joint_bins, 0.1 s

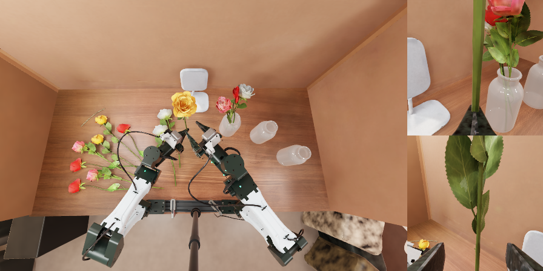R joints 38 68 63 6 -6 0, 312 6 434, 72 69 4, 69 -72 0, 50. L joints -22 71 35 32 22 -1, 344 36 291, 72 -69 -7, -69 -72 2, 1. Camera 149 -7 998, 24 -4 -97, 1 -100 4

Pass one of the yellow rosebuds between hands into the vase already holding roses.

129 136 133 131 129 128 84 128 128 128 128 128 128 0
